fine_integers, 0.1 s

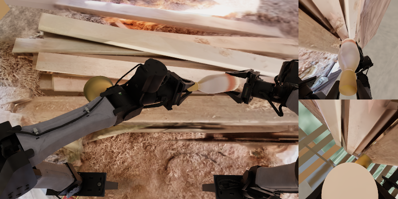R 342 -244 136, 47 81 -35, -68 8 -72, 62. L 280 -93 216, 37 -80 -47, 54 -23 81, 27. Camera -8 -5 763, 41 6 -91, 2 -100 -5
34229,-24442,13572,-15872,11048,1027,6218,28027,-9349,21632,18845,8347,197,2718

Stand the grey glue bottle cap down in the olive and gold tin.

33964,-23994,13950,-15812,10799,1160,2188,28214,-9488,21610,18763,8437,361,1896
